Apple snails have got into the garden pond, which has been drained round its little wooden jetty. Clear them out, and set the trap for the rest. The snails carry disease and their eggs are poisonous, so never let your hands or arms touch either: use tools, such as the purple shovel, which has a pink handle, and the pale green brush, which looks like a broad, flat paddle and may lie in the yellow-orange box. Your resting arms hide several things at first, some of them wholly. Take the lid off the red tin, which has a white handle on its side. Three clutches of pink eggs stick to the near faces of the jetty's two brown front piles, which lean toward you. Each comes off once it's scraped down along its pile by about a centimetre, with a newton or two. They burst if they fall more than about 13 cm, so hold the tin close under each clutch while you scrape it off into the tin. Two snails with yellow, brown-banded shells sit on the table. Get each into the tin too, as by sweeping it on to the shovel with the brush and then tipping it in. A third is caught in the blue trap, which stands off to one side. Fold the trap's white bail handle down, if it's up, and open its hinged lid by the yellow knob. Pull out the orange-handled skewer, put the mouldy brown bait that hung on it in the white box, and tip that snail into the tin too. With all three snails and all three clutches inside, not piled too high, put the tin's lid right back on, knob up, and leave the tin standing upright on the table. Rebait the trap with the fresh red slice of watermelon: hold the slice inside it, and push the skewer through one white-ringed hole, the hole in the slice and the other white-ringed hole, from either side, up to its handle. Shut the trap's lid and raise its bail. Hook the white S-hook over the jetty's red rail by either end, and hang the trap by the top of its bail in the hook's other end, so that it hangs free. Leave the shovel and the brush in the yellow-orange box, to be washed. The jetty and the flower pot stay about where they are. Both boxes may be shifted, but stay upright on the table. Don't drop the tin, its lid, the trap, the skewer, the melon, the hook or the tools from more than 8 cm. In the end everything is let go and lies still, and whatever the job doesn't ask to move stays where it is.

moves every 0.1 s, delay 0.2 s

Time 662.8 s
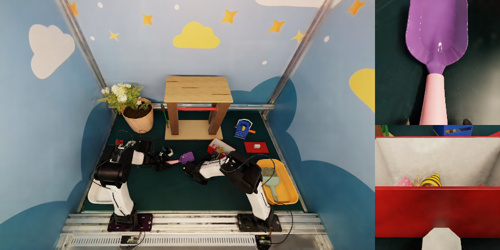C550 R547718358557536573578502438027 L481722354581556516528487405042

R500490502503500496520 L497498502
R500492501502500497520 L496495501
R492486491501500498511 L490483500
R485482481 L486472499
R479483478497494498500 L477463501501499503500
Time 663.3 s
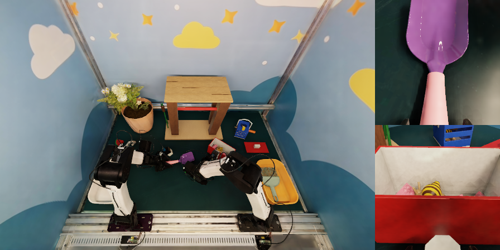C550 R547715358559532574578501438046 L480722354581557515528486405042

R481489478494488496500 L472461502501500505500
R493495483493490495500 L477473498500500504500
R495495490494489497500 L472485497497500508496
R489495496494488500500 L467493496494499511500
R487498496493485500500 L459492503495498514500
